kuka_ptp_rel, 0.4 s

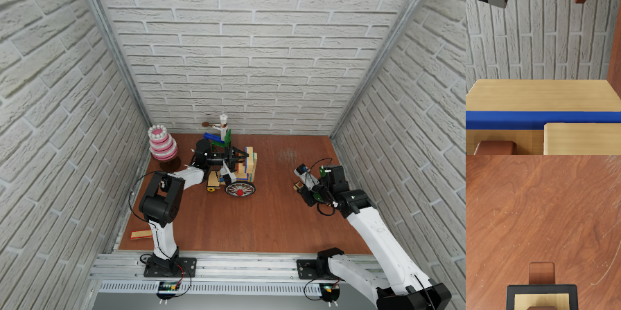R joints 14 56 55 -50 -6 -22, 261 -222 195, 57 25 -79, 56 -81 15, 31. L joints -19 109 64 48 72 88, 372 9 235, -1 -100 2, 1 -2 -100, 63. Camera -115 67 889, 62 0 -79, 1 -100 1

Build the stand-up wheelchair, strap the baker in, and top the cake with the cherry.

R: PTP_REL {A1 1.06, A2 12.30, A3 12.63, A4 -3.87, A5 -8.93, A6 -12.55}
R: GRIP(0.0)
L: GRIP(22.3)
